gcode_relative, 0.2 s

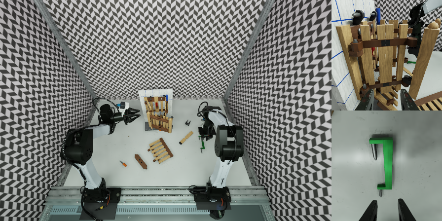R 308 -310 63, -20 1 -98, 0 -100 -1, 25. L 413 121 221, 22 -98 0, -98 -22 -1, 32. Camera -113 -59 887, 63 1 -77, 0 -100 -1

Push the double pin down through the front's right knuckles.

T1 G91 G1 X-0.8 Y-0.3 Z-0.4 A0.0 B0.0 C0.0 S23.4
T2 G91 G1 X0.0 Y0.0 Z0.0 A0.0 B0.0 C0.0 S30.8
